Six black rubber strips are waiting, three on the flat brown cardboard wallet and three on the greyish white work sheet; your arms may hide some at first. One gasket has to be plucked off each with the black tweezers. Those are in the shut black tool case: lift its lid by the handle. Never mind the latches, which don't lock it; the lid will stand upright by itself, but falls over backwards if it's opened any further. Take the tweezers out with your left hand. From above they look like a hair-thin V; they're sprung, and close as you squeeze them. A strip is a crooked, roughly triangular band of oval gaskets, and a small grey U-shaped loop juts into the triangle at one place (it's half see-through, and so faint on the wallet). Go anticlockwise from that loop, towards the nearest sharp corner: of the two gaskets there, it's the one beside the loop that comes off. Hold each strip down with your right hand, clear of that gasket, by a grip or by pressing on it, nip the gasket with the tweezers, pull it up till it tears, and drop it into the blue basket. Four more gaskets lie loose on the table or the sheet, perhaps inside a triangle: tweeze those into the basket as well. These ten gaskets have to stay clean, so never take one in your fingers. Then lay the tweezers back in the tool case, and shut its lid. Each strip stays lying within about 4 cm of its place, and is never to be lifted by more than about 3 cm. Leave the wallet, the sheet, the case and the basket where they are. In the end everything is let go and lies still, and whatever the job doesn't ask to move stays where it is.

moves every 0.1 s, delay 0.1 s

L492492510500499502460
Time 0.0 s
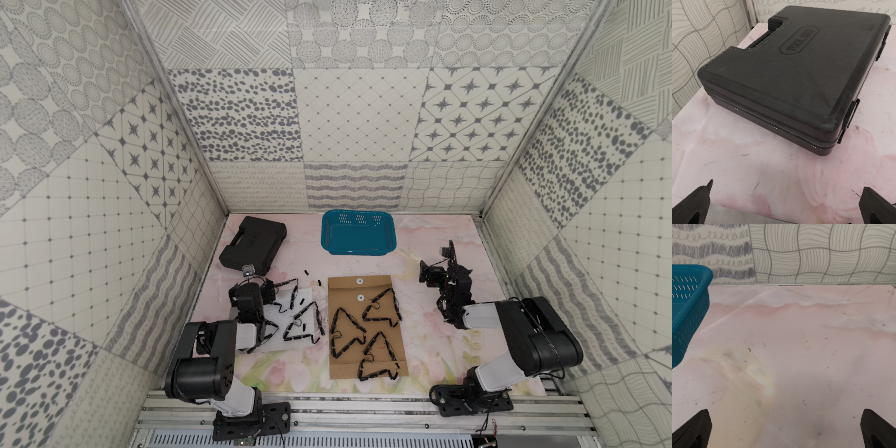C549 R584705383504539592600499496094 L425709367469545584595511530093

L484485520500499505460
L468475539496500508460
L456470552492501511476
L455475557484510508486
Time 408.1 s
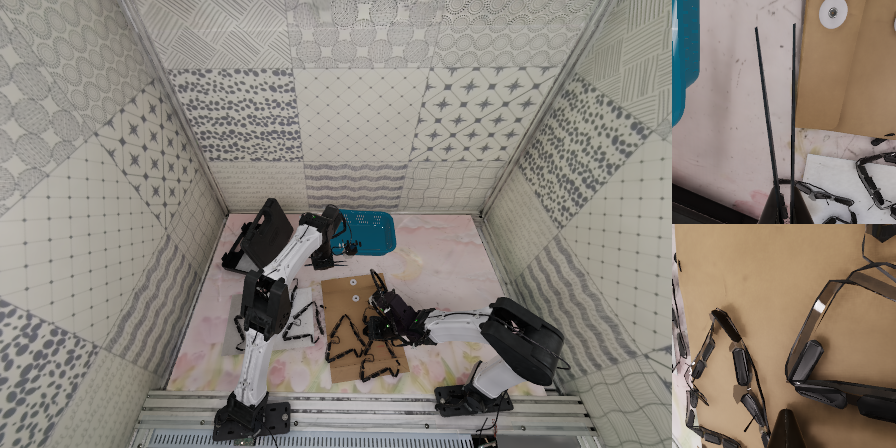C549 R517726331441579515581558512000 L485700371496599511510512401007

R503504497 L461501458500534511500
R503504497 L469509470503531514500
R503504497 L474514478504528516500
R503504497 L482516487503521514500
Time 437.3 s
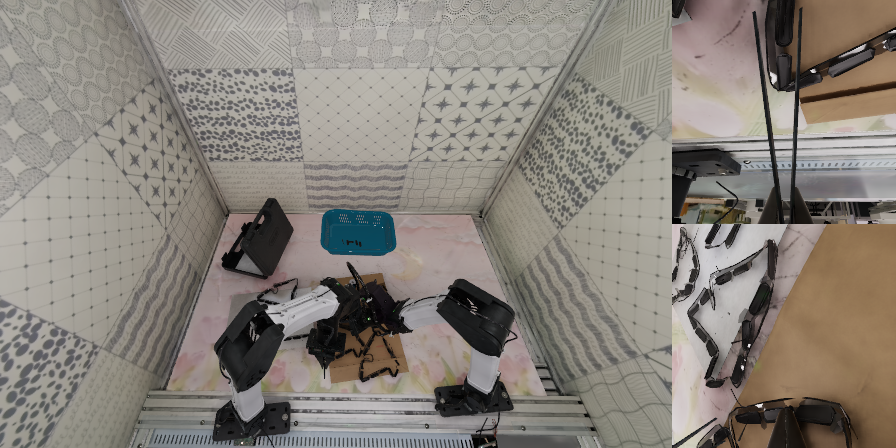C549 R496725336425565504557562554000 L488709302488586451599505485007

R504506498
R504506498
R504506498 L499502499499501500500
R504506498 L499505499498503500500
R504506498 L499506498498503501500
R504506498 L499507498497503501500
R504506498 L499506499498502501500
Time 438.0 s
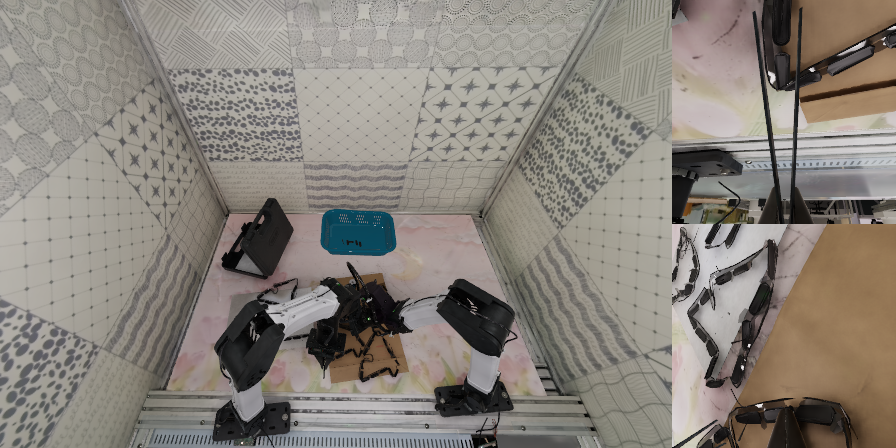C549 R496725336425565504557562554000 L488710302488586451598504483007

R504506498 L499505499
R504506498 L499504499
R504506499 L499504499
R504506498 L499504499
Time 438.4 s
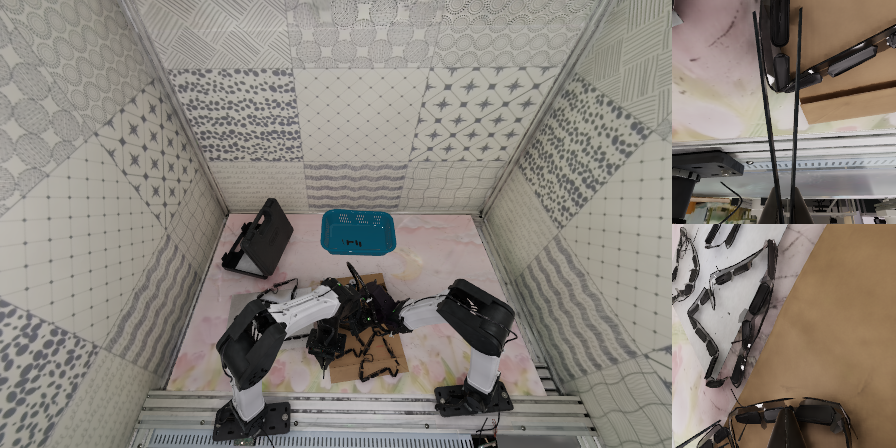C549 R496725336425565504557562554000 L488710302487586450598504481007

R504506498 L499504499
R504506498 L500503500
R504505498 L500502501
R504506498
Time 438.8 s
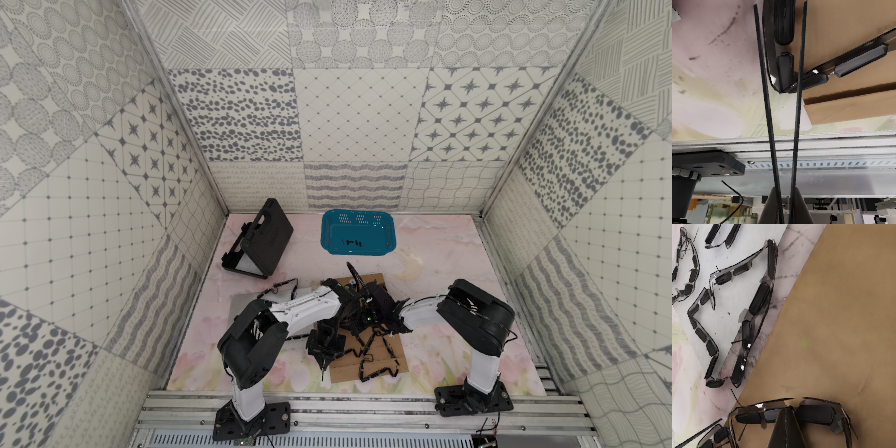C549 R496725336425565504557562554000 L488711301486585449598505481007

R504506499
R504506498
R504506498
R504506498
R502503499499500499500
R501500500500500500500
L500500500500500500495
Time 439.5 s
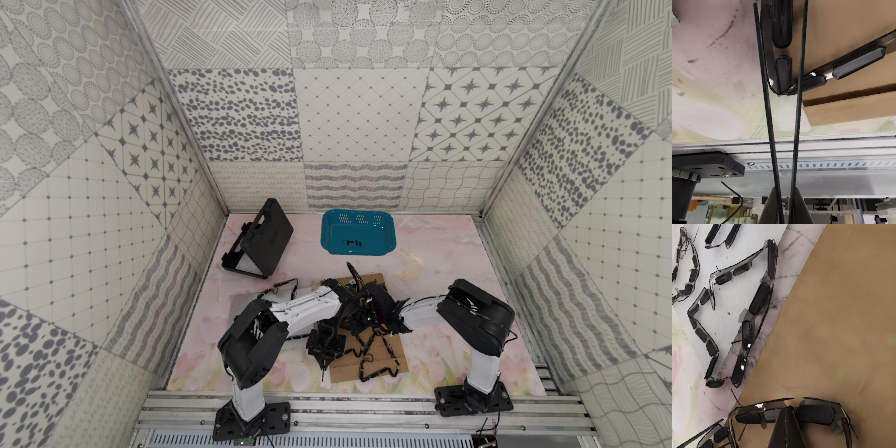C549 R496725336425565504557562554000 L488711302487585449598504481007

L500500500500500501495
hold
hold
L501493503502500498500
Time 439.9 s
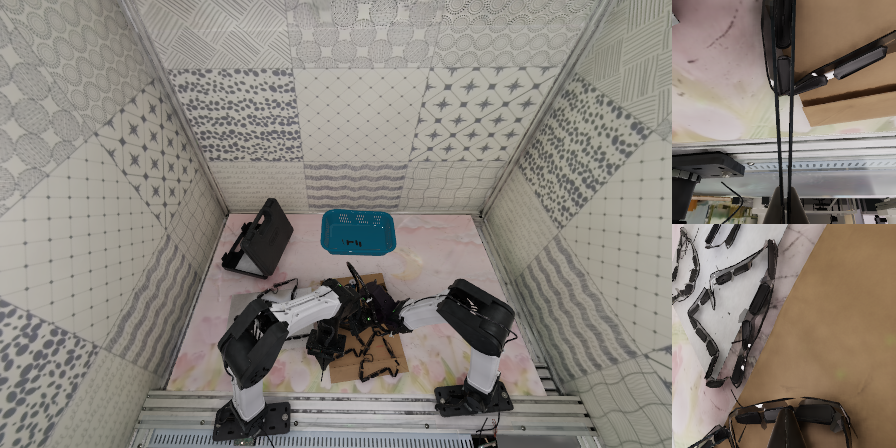C549 R496725336424565504557562554000 L488711301486585449598504481003

L503486505504500496506
L504484511503500496500
L505482516503500497500
L506479521503500497500
L508481526503500497500
L508482529504501497500
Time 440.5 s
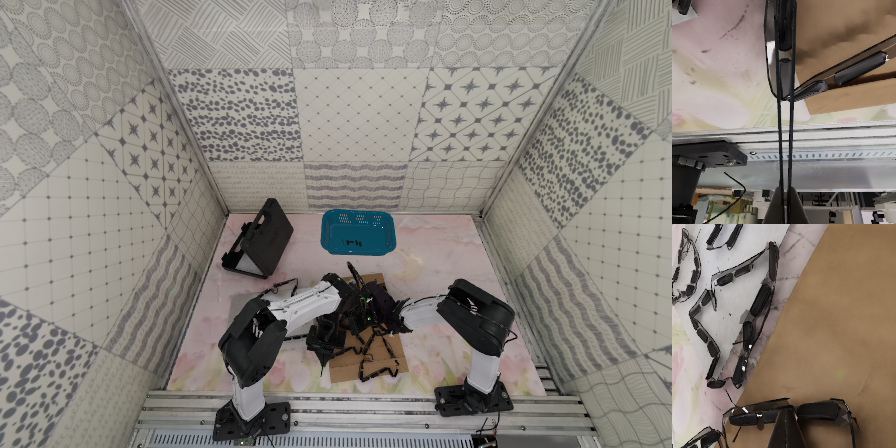C549 R496725336424565504556562554000 L488706304486584447598505482003

L508483530505501496500
L508480527507501495500
R501501499 L508479525507501494500
R502502498 L508477520508502494500
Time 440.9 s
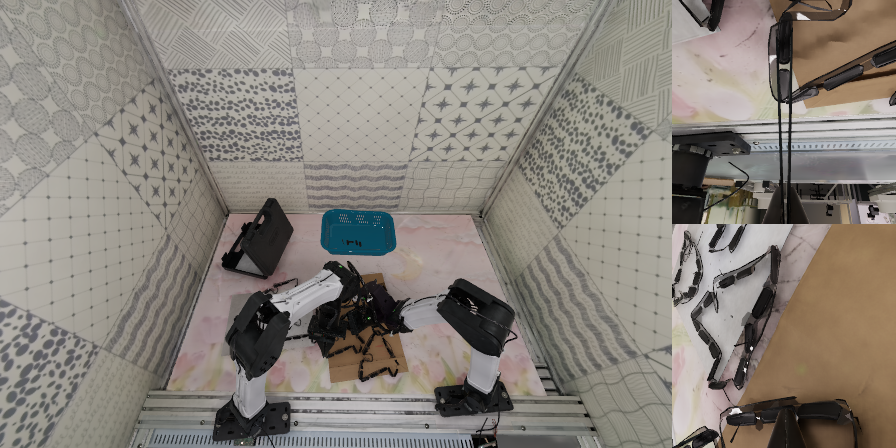C549 R496724336423564505556563554000 L489701309485583447598506482004

R502503498 L508477516507501494500
R502504497 L507483512506501495500
R502505497 L506487509505501495500
R502506497 L506490507504501495500
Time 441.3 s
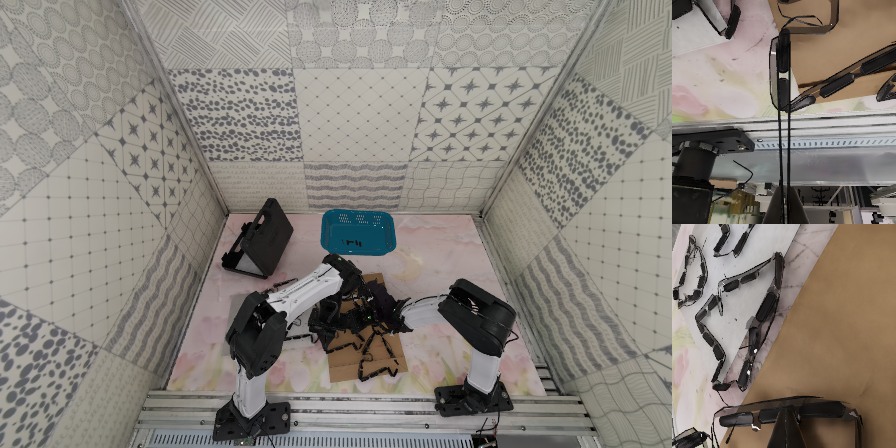C549 R496724337423564505555563555000 L489698312485585449598506481004

R503506497 L506491507504500495500
R503506496 L506491506504500495500
R502506496 L506491506503500495500
R503506496 L506492506503500495500
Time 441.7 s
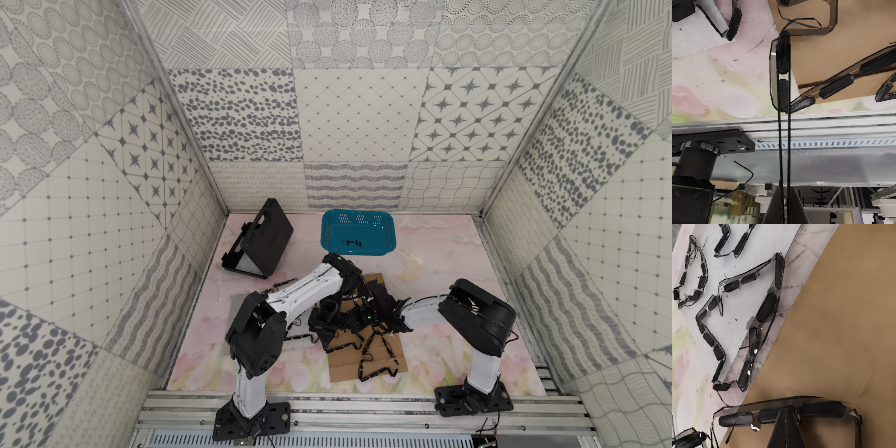C549 R496723337423563505555563555000 L489697312485585450598506481004

R503507496 L505494505503500495500
R503507496499500497500 L505496503503501495500
R503508496499500497500 L505498502502501496500
R503508496499500497500 L505498502502501496500
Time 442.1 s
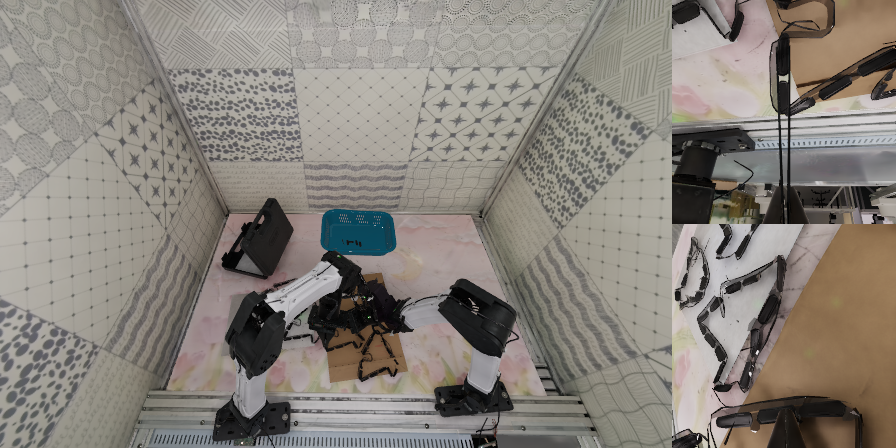C549 R496723337423563505555563555000 L490696313486586450598505481004

R503508496499500497500 L505498502502500496500
R503508496499500497500 L505498502502500496500
R503508496499500497500 L505498502502500496500
R503508495499500497500 L505500502502500497500
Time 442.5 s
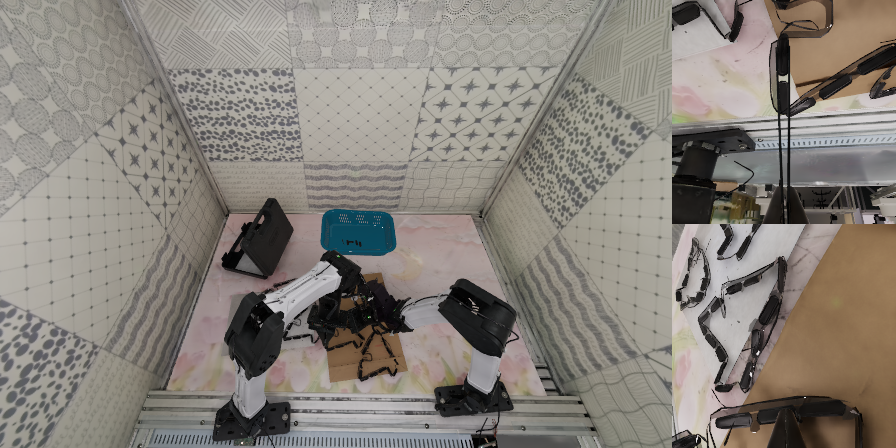C549 R496723337422563505555563555000 L490695313487586451598504481004

R504509495498500496500 L504501502
R504509495498500496500 L504502502
R504509495498500496500 L503502501
R503508496499500496500 L502502501
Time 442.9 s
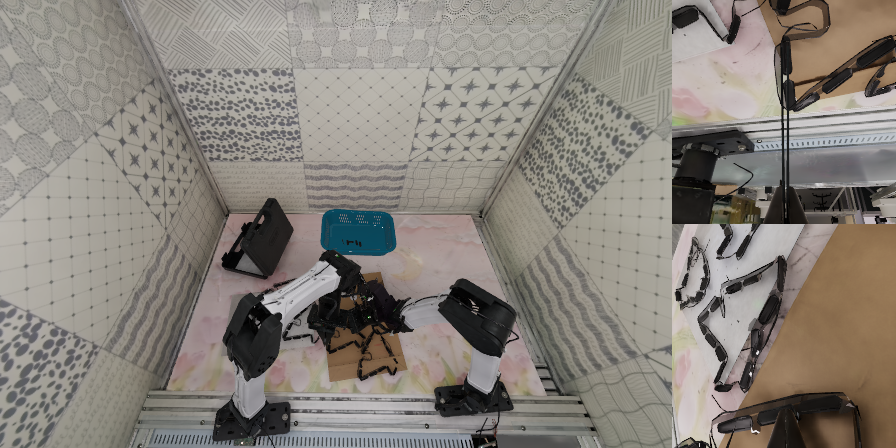C549 R497725336424565504557563554000 L493695315494589455598497481002

L490503493496499507500
L485504490494499510500
L485503490494499510500
R499499499 L485503490494500510500
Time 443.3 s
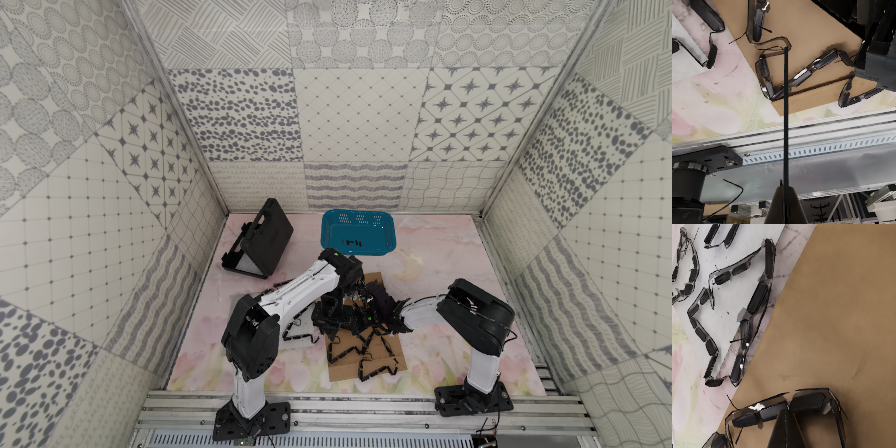C549 R497725336424565504557563554000 L494695316497590456598494481002

R499499499 L486502491495500509500
L487501491495500508500
R499499499 L489500492495500507500
L490499492495500506500
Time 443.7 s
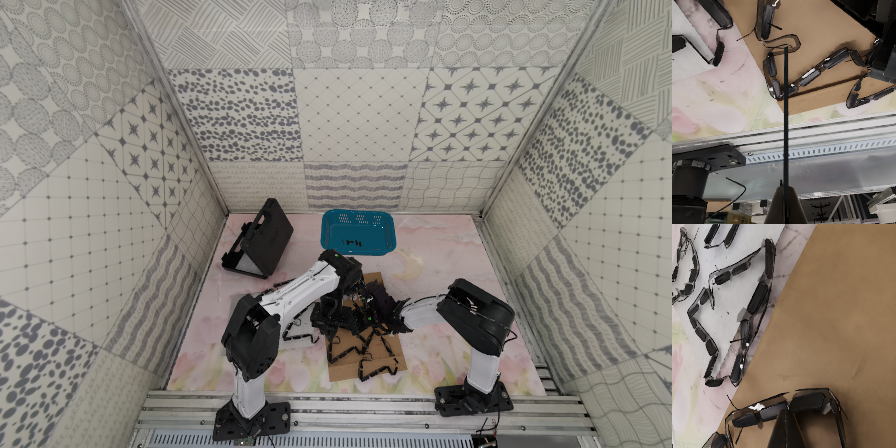C549 R497725336424565504557563554000 L493696316494590456598497481002

R499499499 L491498492495500505500
R499499499 L492496491495500505500
R499499499 L492495491495500504500
R499499499 L492495491495500504500
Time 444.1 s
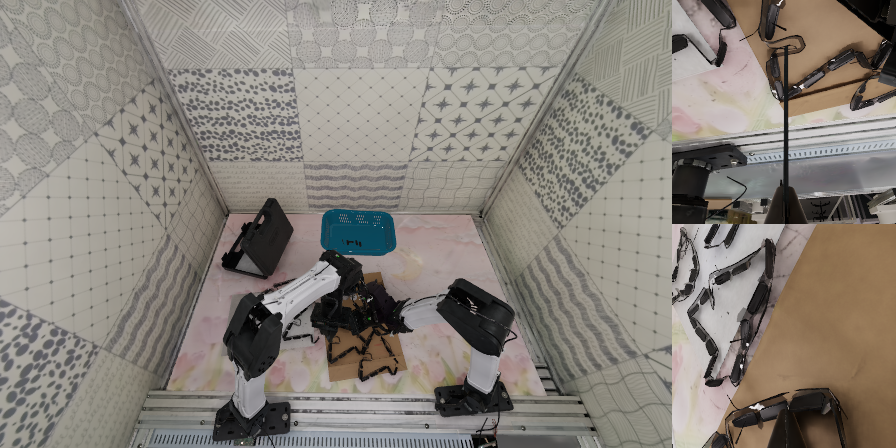C549 R497725336424565504557563554000 L493696316493589455598499481002

R499499499 L492495491495500504500
R499499499 L492495491496500504500
R499499499 L492495491496500504500
L492495491496500504500
R496483501503500503500 L492487491498500501505
R493468504506500507500 L491480491501500499500
R494450510509500511500 L487471491505500496500
R494431519513501516500 L484462492508500494500
R505427531514499519500 L473473511509501496500
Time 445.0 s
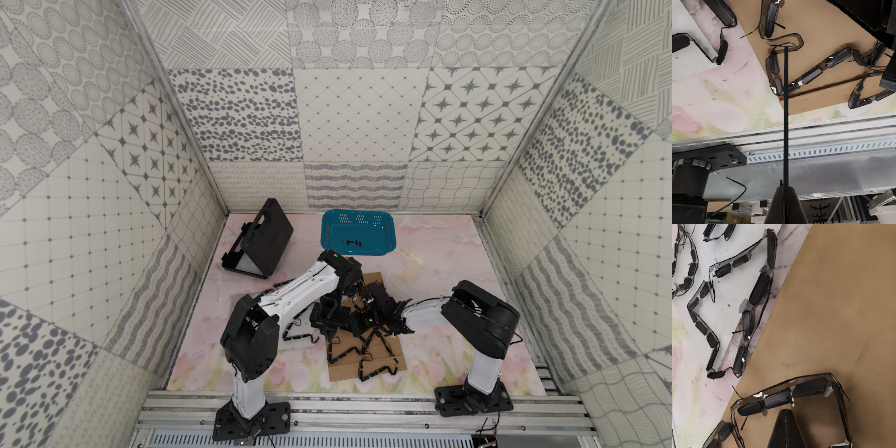C549 R498722334425565504557562554000 L492692315496591460598496481002

R518433538514496519500 L463490531507502501500
R522453519511488514500 L462507553507506504500
R516468492509480508500 L469514566509512503500
R508474471509476505500 L477520569510516502500
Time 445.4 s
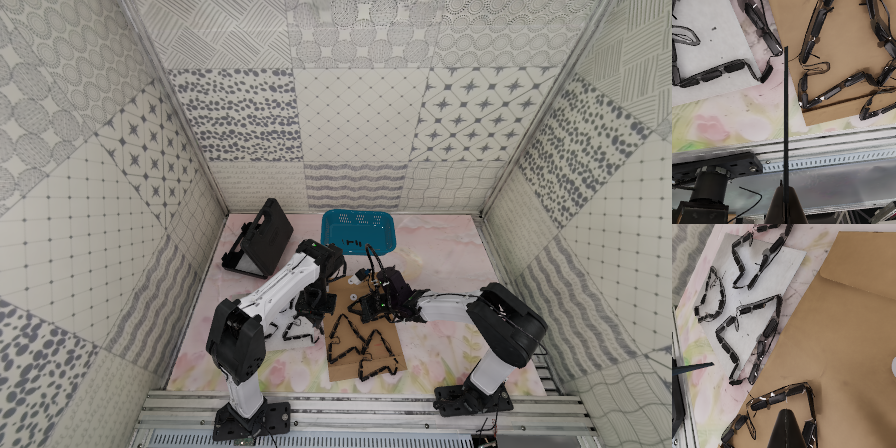C549 R506712342420560506551563559000 L482692329496594466598498483002

R506476466508475504500 L480524570510517501500
R506476477508481505500 L485527559509515501500
R505477487508486506500 L489528550508512500500
R502481496506491506500 L496525537507509499500
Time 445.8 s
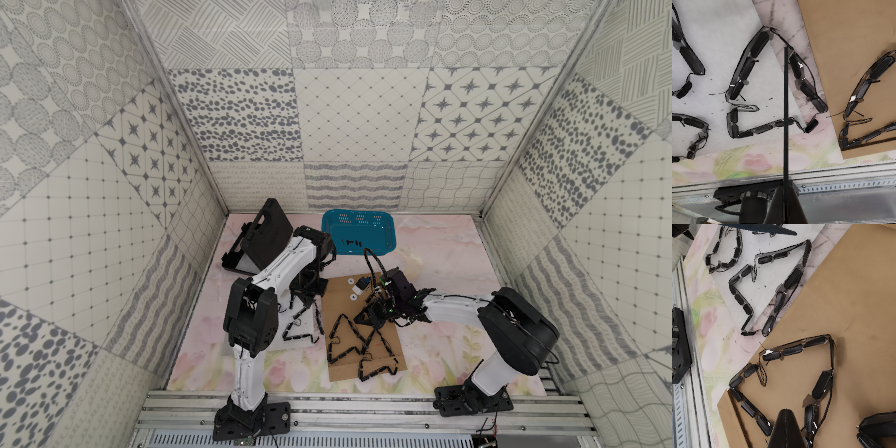C549 R510713332423563491542561567000 L475701343487593465596503472002

R499486501505494506500 L502522533507507498500
R496484505505496507500 L506515530509505496500
R494482508506498508500 L507509528511504496500
R493481509506498509500 L508505526511502495500
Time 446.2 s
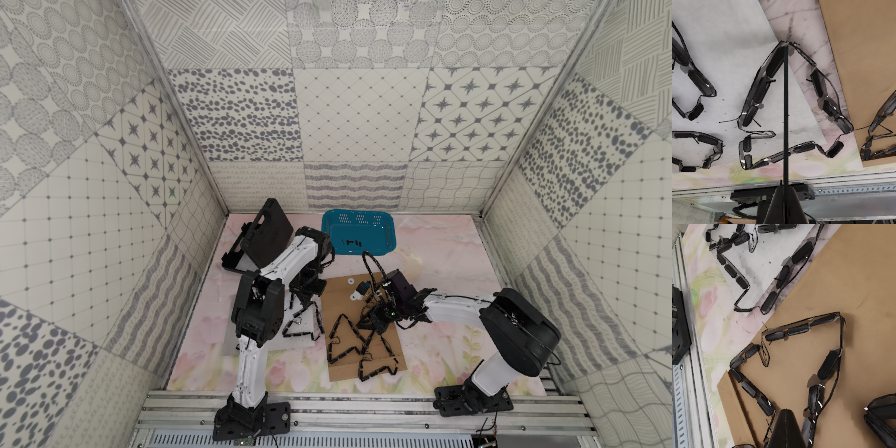C549 R511714329425565488541560569000 L473705344483591462594504468002

R493480510506499509500 L508505526512502495500
R493480510506499509500 L508505525512502495500
R493480510506499509500 L508505525511502495500
R493481510506499509500 L508505525511501495500
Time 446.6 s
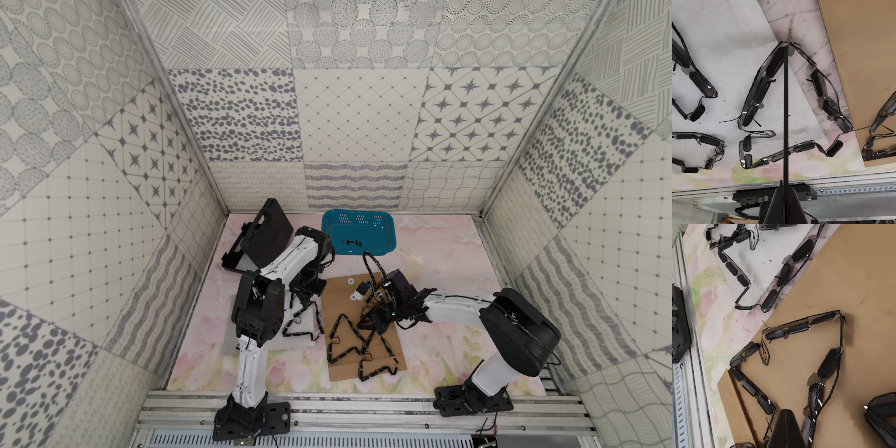C549 R511713330424564488540561569000 L473705345483591463594504466002

R493483508505499507500 L508506524511500495500
R494486506504499505500 L508507520510500496500
R496489504503499503500 L508508518509500496500
R497493503 L508507515507500497500
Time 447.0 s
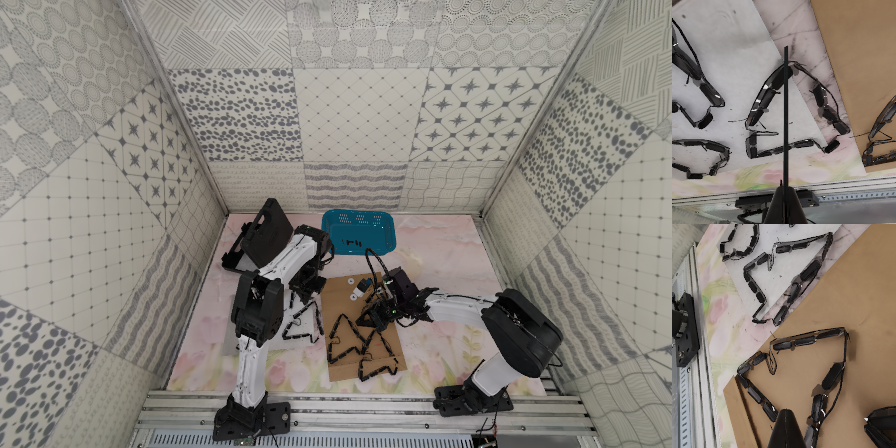C549 R510710331421560489536560571000 L474705348485593468594504466002

R498495503 L506505511505500497500
R498497503 L504504507503500498500
R499499502 L503502503
L502501501
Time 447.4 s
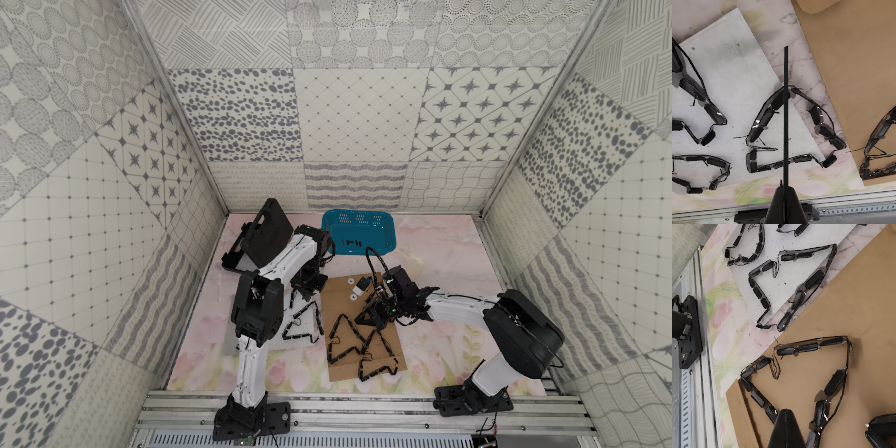C549 R509709332420559489535560572000 L475706351487595472594503466002

R501502500
R501502499
R501502499
R501502499
R501502499
R501502499
R501502500
hold
L499503498
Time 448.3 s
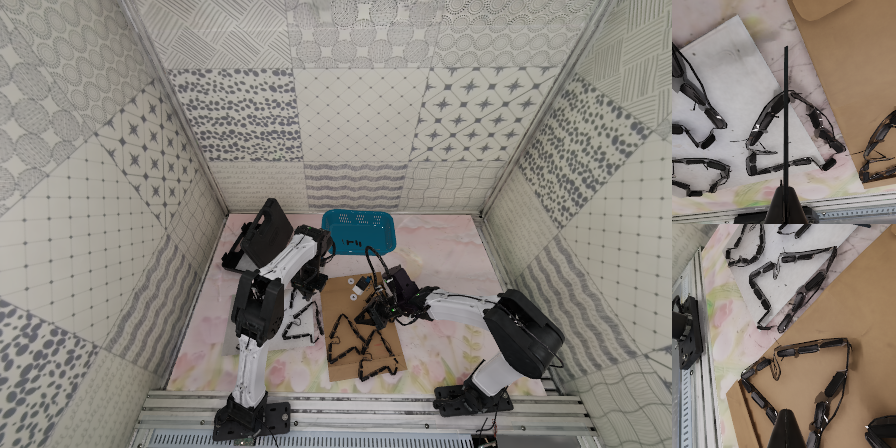C549 R510709331420559489535560572000 L475706351487595472594503466002

L499507498498500501500
L499509498497500502500
L499511497496500502500
L499508498497500501500
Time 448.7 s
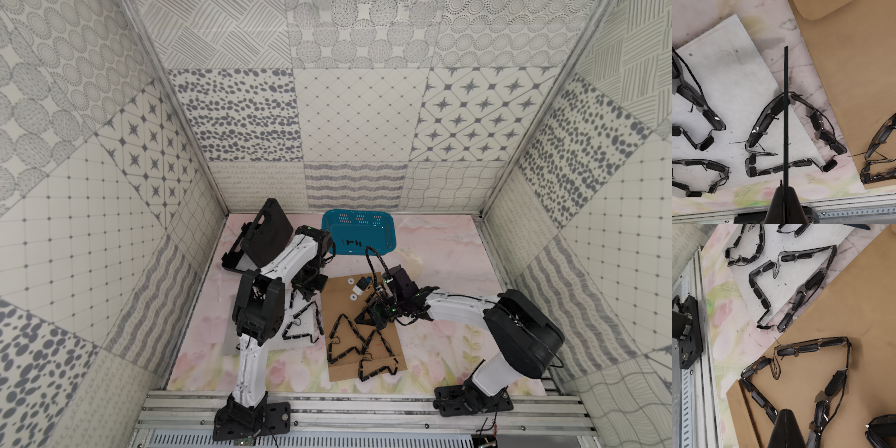C549 R510709331420559489535560572000 L475708351486594470594503466002

L499503499
L500503499
L500503499
L500503499
L500503499
L500503499
L500503499
L500503499
L500503499
L500503499
L500502499
L500502500
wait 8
L503501500
L505501499501502500500
L508501497
L510501497501503500500
L513501496501504500500
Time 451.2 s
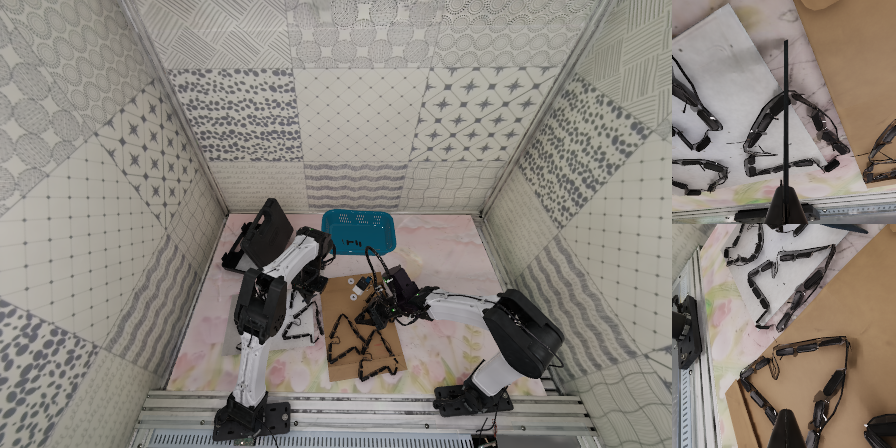C549 R510709332421560489535560572000 L475709350484593468594504465002

L515500496501505499500
L517499496501505498500
L517498496502505498500
L517498496502504497500
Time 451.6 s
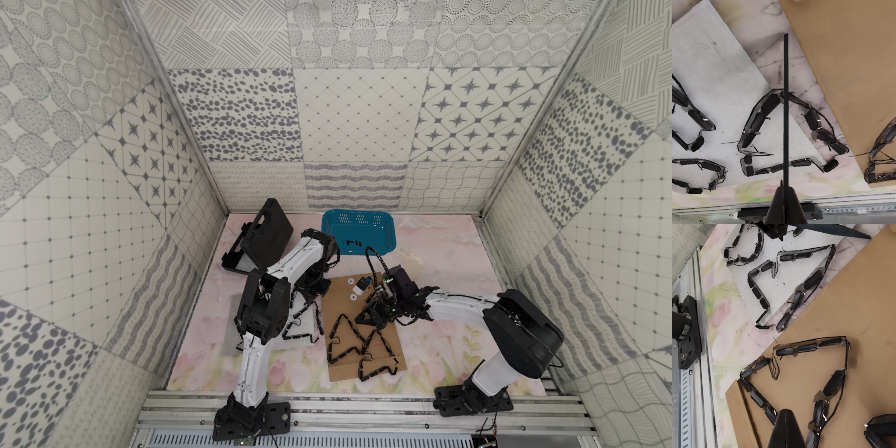C549 R510709332421560489535560572000 L477710348481593468592506461002

L516497496502504497500
L514496497502503497500
L513496497501503497500
L511495498501502497500
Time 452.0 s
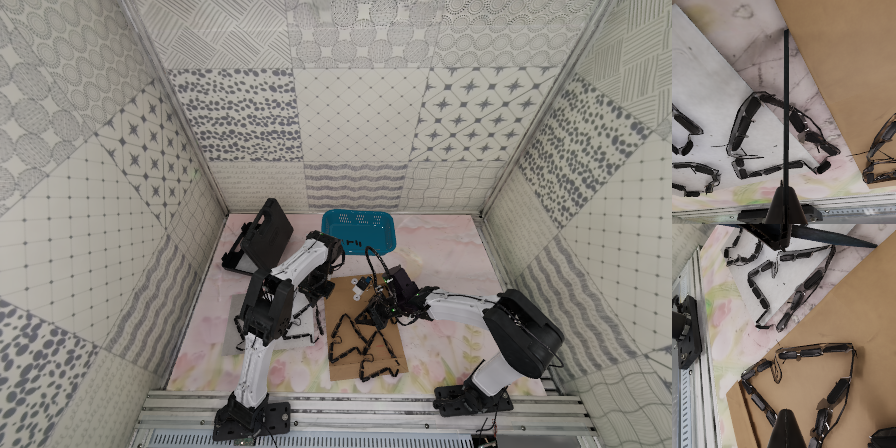C549 R510709332421560489535560572000 L480710347480593469591506459002

L509495499501502497500
L508494499501501497500
L508494499501501497500
L508494499501501497500
L508494499501501497500
L508494499501501497500
L505494500
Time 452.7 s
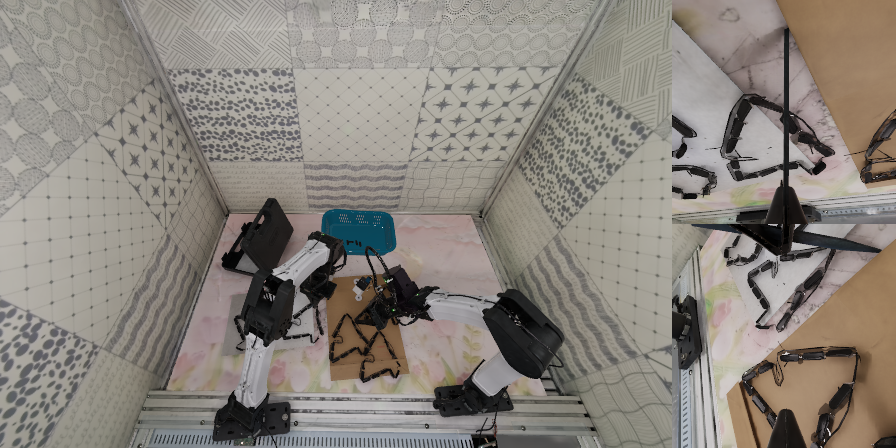C549 R510709332421560489535560572000 L482711346482593469590503458002

L500494501
L497494502
L496494502
L496495502
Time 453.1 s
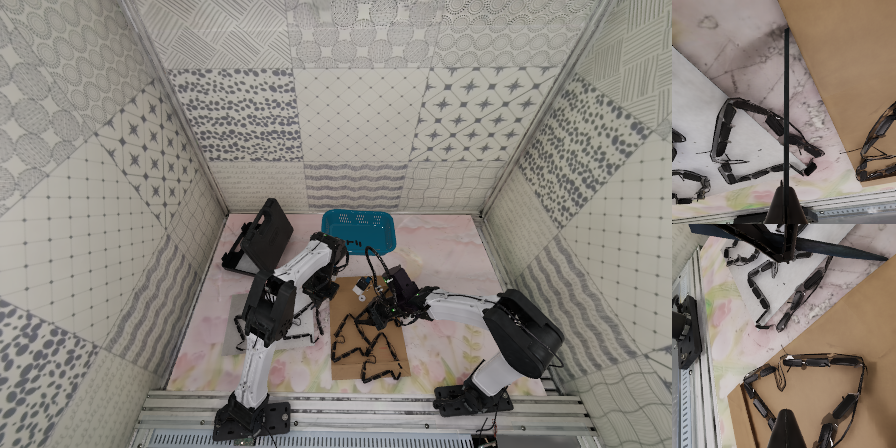C549 R510709332421560489535560572000 L483710346483594470590502457002

L496495500
L496496499
L496496499
L497496499
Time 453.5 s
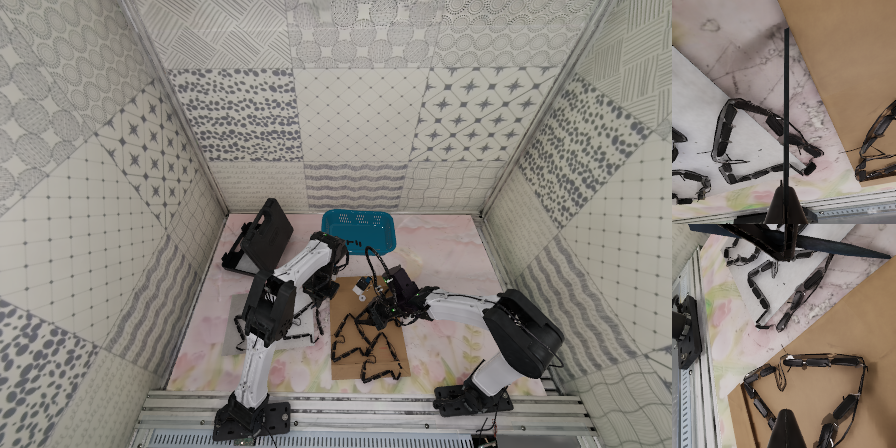C549 R510709332421560489535560572000 L483710347483594470590502457002

L498497500
L498497500
L498497501
L499497501
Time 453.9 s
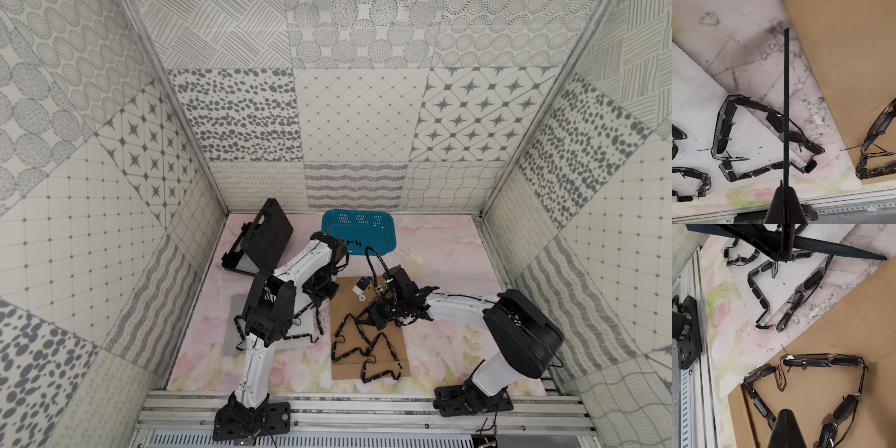C549 R510709332421560489535560572000 L483710346483594469590503457002

L499498501
L499498501
hold
hold
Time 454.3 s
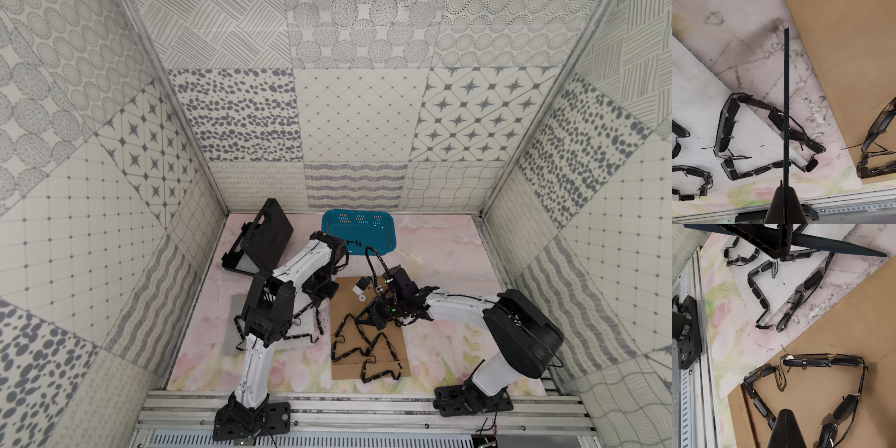C549 R510709332421560489535560572000 L483709346483594470590503457002

hold
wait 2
R495500506500504501500 L501489501504500498500
R489501512499508502500 L501477502507500496500
R478501524497516504500 L500476500511500495500
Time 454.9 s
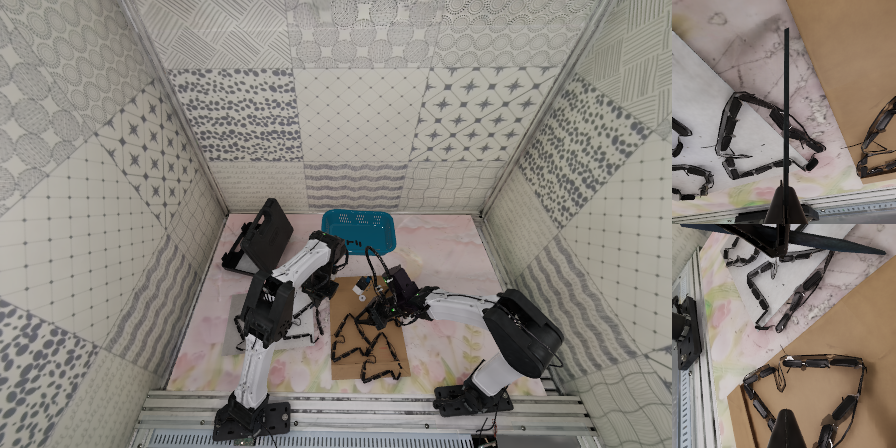C549 R509709333420560491537560571000 L483707347484595472590503457002

R469500533495523506500 L499482498512500494500
R461495538493528511500 L497495495511500495500
R456489542492531515500 L499505497511500495500
R457484542490533519500 L500509500511500495500
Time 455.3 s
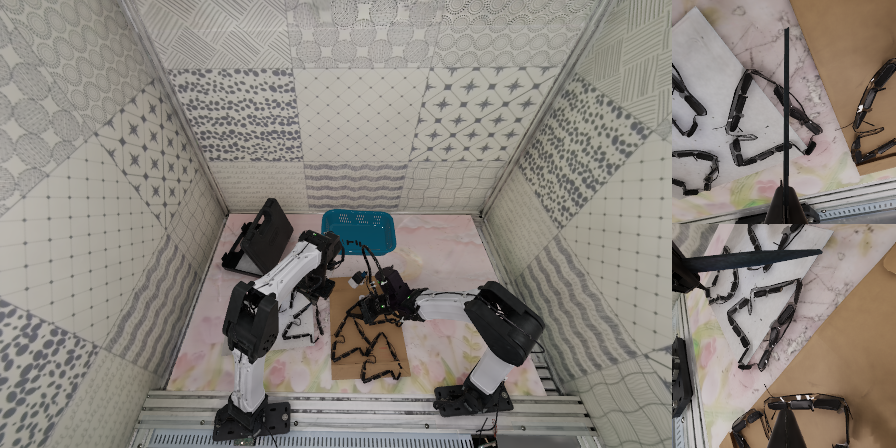C549 R501713342418556505549567556000 L480700343489598483591502458002

R459481540489533522500 L502508502511499495500
R463479535488531526500 L503506504511499495500
R466478531487530528500 L503506504511499495500
R471477526486527530500 L503507503510499495500
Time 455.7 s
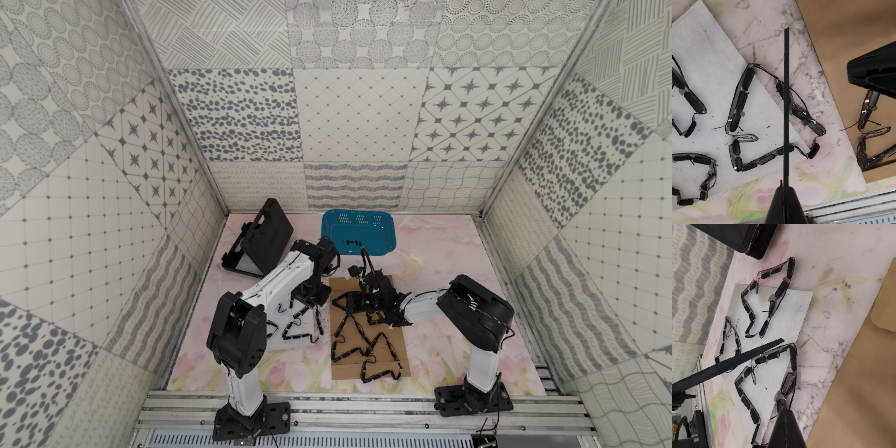C549 R491713353414544524550581532000 L479700341493599491591502458002

R474474522486524531500 L503507503510499495500
R480473517488520528500 L504511504507500497500
R485474513490516525500 L505515505504500498500
R491477509495511518500 L506514506
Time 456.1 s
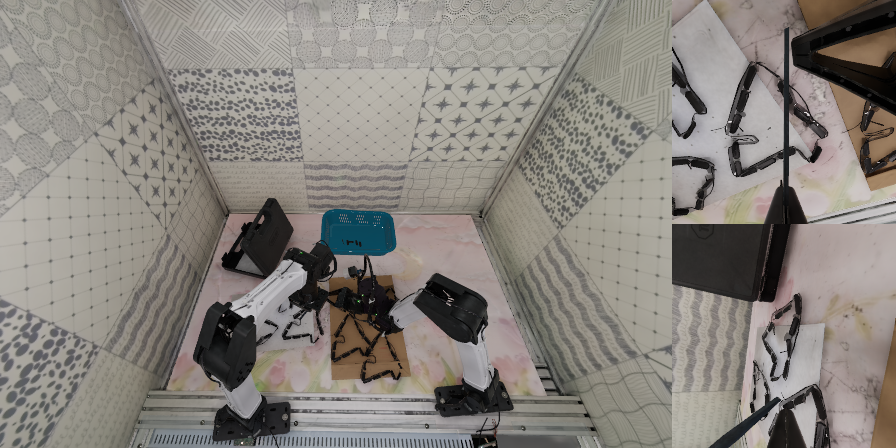C549 R485711358412529536535593511000 L478701340496600497591503459002

R494480506498507513500 L505512505
R495481504501504509500 L506510503
R495483502502502508500 L506510502
R495485500502501506500 L506510501
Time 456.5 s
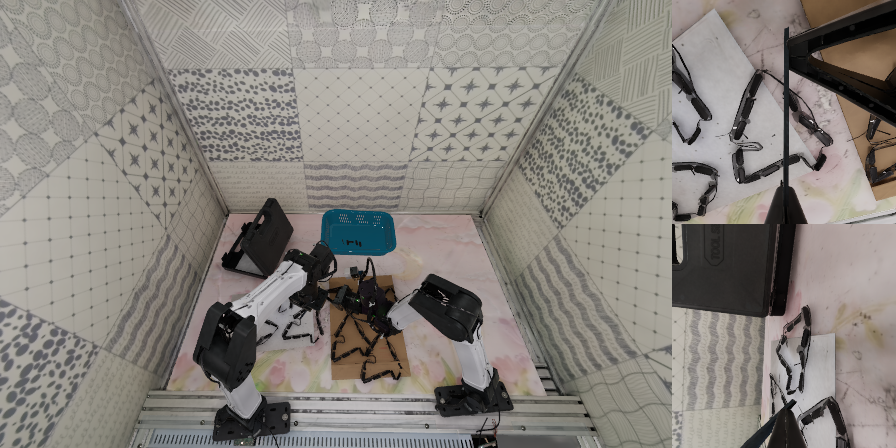C549 R485710359412525540530595505000 L477702341495600499591504459002

R496486500503501506500 L506510500
R496488499502501505500 L506509500
R497491499502500504500 L506507500
R498496499 L505505501
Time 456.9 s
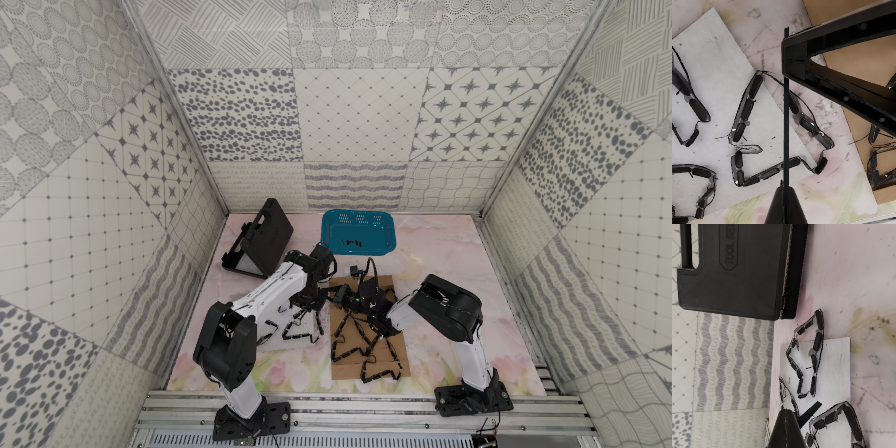C549 R483706359411519541525597508000 L478703341496600499591503460002

R501502500 L502504501
R502506500 L500502500
R502507500
R502507500
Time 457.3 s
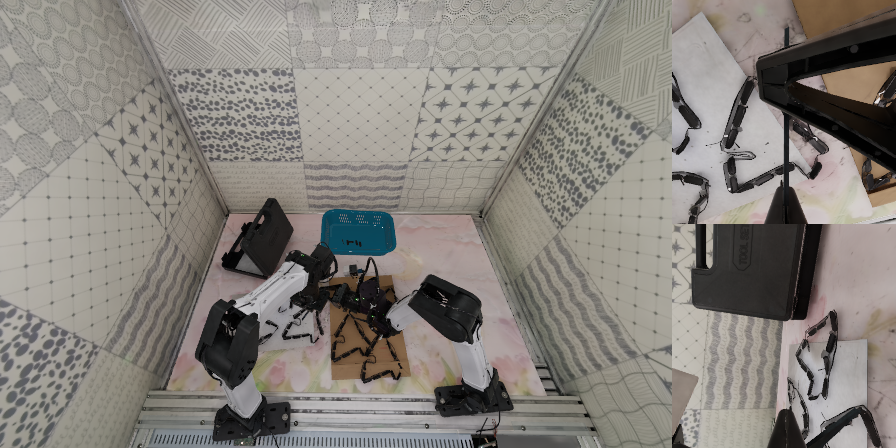C549 R483705359411518541523597509000 L479704342497600498591502459002

R502507500
R502506499
R502506499
R501505499
R501504499
R501503499
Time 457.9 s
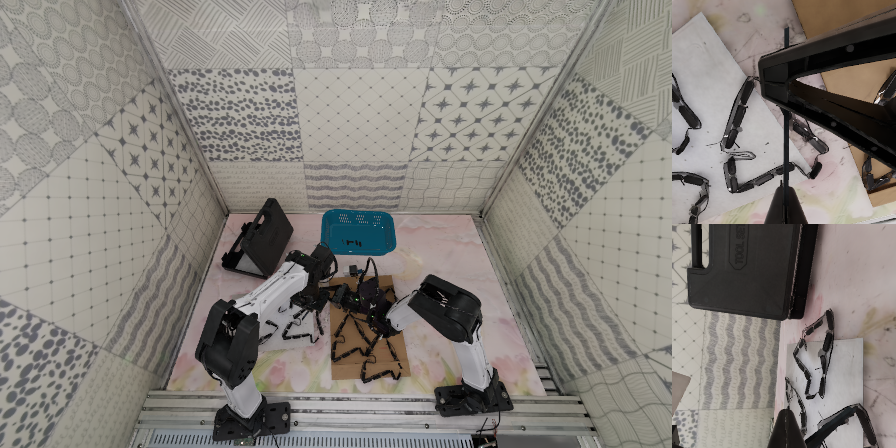C549 R483706359411519541524597508000 L479704341497600498591502459002

R501502500
hold
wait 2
L501493502
L503487505
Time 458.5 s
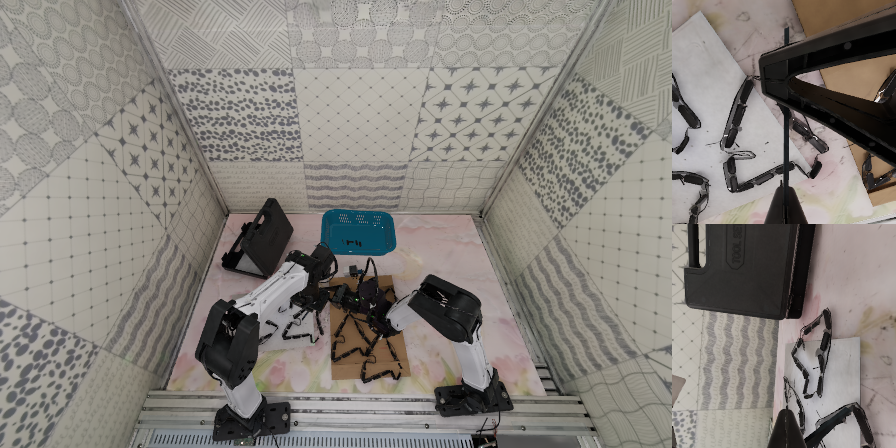C549 R483706359411520541525597507000 L479704341497600498591502459002

L505480507
L506477508
R501503499 L506477508
R501506499 L507477509503499498500
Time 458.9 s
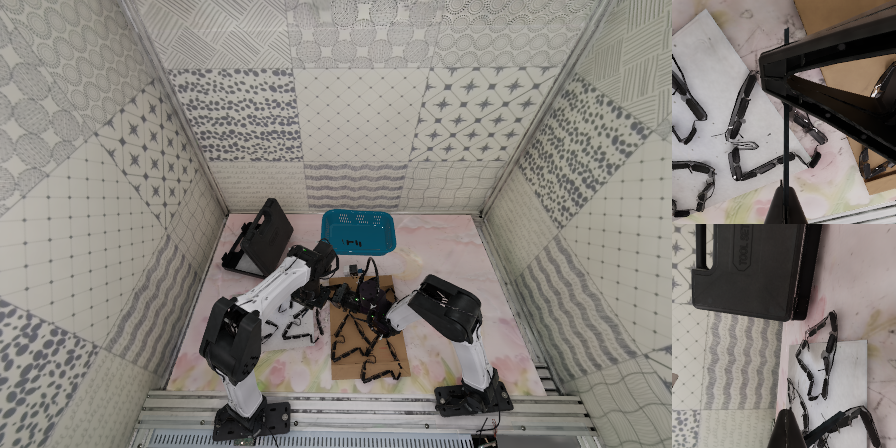C549 R483704360411517542522597509000 L479700342494600494591504458002

R501508498498500497500 L507482508504499497500
R501508498498500497500 L508486509505499497500
R501508498498500497500 L508489509506499496500
R502506499 L508490510506499496500
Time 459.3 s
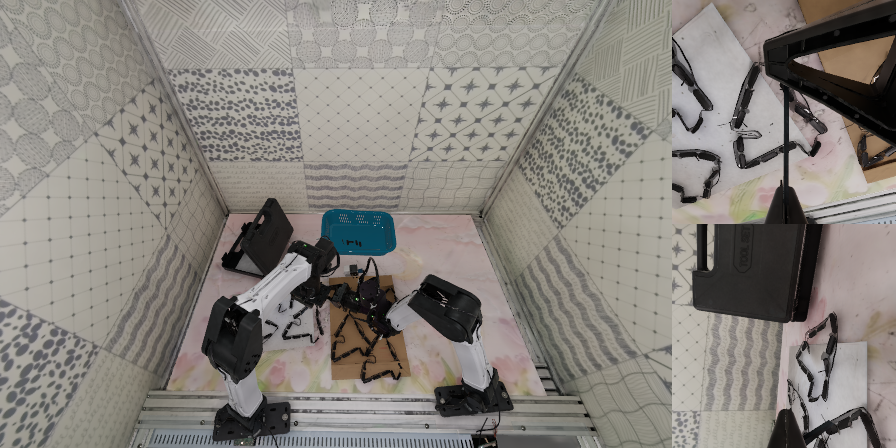C549 R483705360411518542524597508000 L478698341492599493591504458002

R501504499 L508490511506499496500
R501502499 L508490511506499496500
R500502499 L508491511506499496500
R500502498 L507493510506499496500
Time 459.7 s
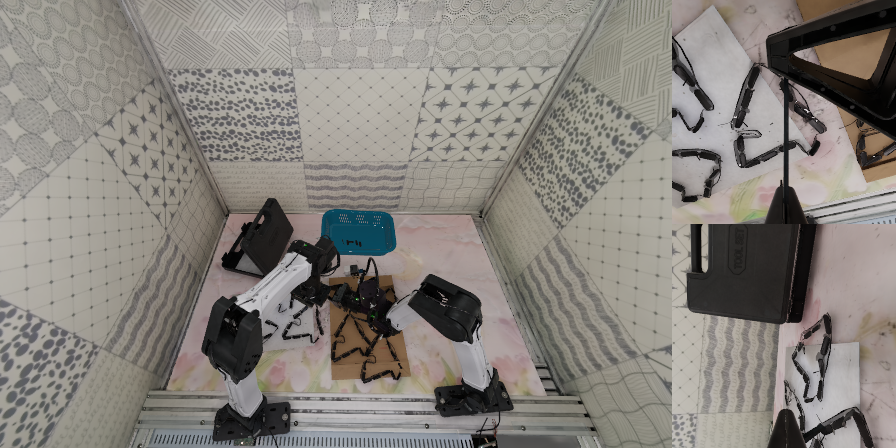C549 R484706360412519543525597508000 L479697342493600494591504458002

R499501497 L506495508505499496500
R499501497 L506496507504499497500
R499501497 L505496507504499497500
R498500497 L504496506504500497500
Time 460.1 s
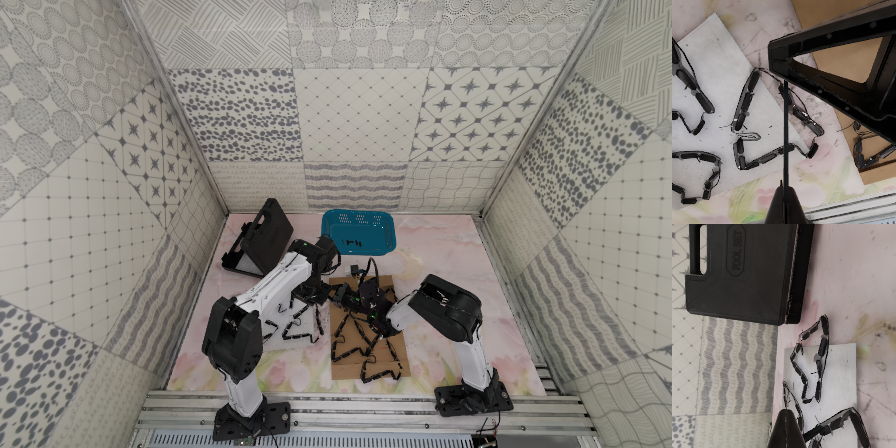C549 R484706360412520543525597507000 L480696342493600495591504459002

R498500497 L503497505503500498500
R498499497 L503497504503500498500
R498498497 L502497503
R498497497 L502497503
